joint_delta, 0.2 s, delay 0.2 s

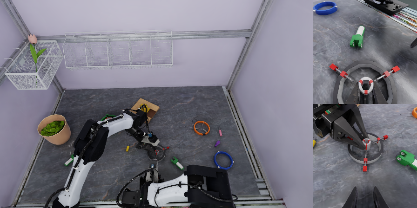R joints 85 102 50 -39 55 91, 166 -50 46, 81 -10 -57, -12 -99 0, 25. L joints -35 138 102 -59 57 97, 277 -59 28, -52 -67 -53, -79 61 0, 20. Camera -106 -60 888, 63 -1 -78, -2 -100 -1

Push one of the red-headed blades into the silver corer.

R500500500500500500499 L505503506492500509480
